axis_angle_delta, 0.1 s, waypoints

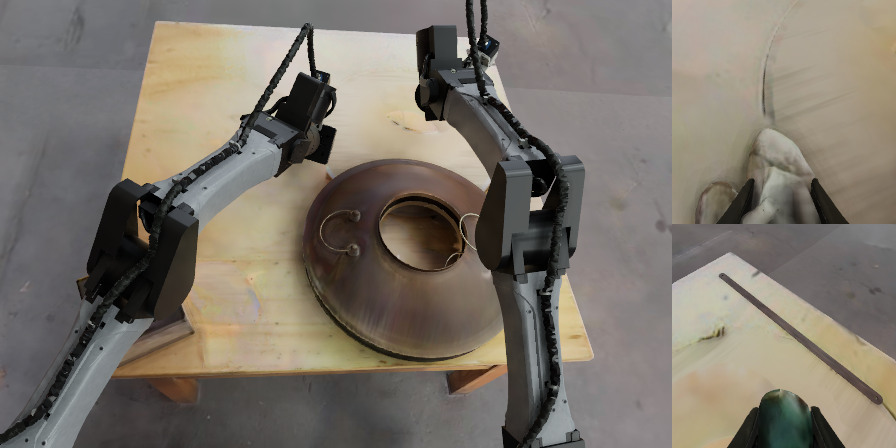R 635 -332 82, 56 -57 -61, -72 -70 -1, 34. L 585 -47 29, 67 -23 -71, -34 -94 -1, 37. Camera 3 -1 704, 50 -10 -86, -5 -99 9

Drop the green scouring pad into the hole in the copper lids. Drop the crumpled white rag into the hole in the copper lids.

right position: -3.5 1.6 5.8; rotation: 0.26 0.59 0.76 10.4; gripper: 3.0
left position: -1.2 -0.2 5.2; rotation: -0.28 -0.63 -0.73 3.7; gripper: 3.2
